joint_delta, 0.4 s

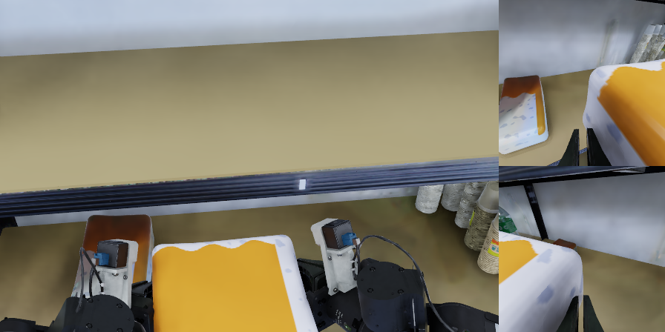R joints 69 16 30 -26 40 12, 168 -133 280, 87 47 -17, 46 -88 -6, 6. L joints -85 37 39 -31 -57 -32, 157 84 276, 87 -40 -27, -39 -92 10, 9. Camera -351 -3 868, 79 -9 -61, -12 -99 -1

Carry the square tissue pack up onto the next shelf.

R723681753365673600499 L408593740307469420499
